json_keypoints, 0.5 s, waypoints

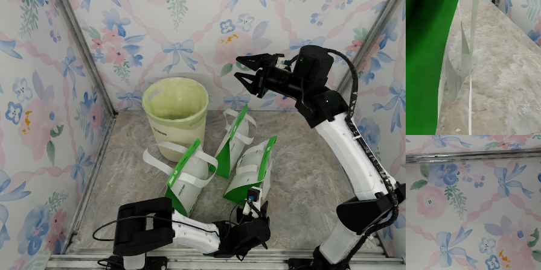R 408 -13 528, 56 83 -3, -5 0 -100, 46. L 177 -111 154, 81 -52 -29, -44 -85 28, 24. Camera -143 84 899, 64 1 -77, 1 -100 0
{"right": {"points": [341.5, -112.4, 532.3, 410.1, -12.7, 561.2, 406.6, -12.9, 495.6]}, "left": {"points": [79.7, -49.3, 188.2, 167.0, -129.7, 159.9, 186.2, -92.6, 147.5]}}

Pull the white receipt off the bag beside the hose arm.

{"right": {"points": [340.3, -111.6, 532.8, 410.1, -12.5, 560.7, 406.5, -13.2, 495.2]}, "left": {"points": [93.9, -62.2, 184.2, 189.0, -132.0, 160.2, 197.8, -115.1, 154.3]}}
